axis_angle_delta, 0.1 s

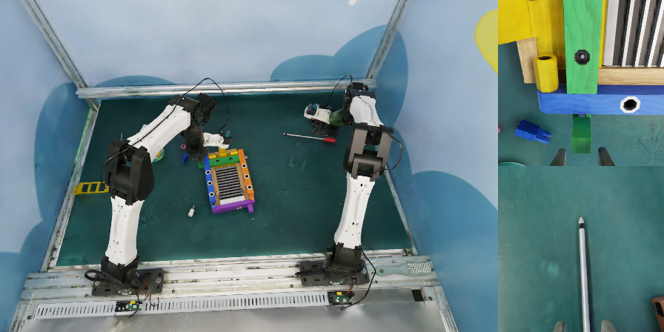R 511 -323 74, 27 56 -79, 96 -26 14, 23. L 384 101 100, 1 -1 -100, -98 -18 -1, 21. Camera -196 -40 946, 54 -3 -84, -5 -100 0

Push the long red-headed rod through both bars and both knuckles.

right position: 0.4 -0.8 -0.9; rotation: 0.81 0.55 0.20 8.6; gripper: 2.4
left position: 0.1 0.1 1.0; rotation: -0.26 -0.96 0.00 1.2; gripper: 2.1
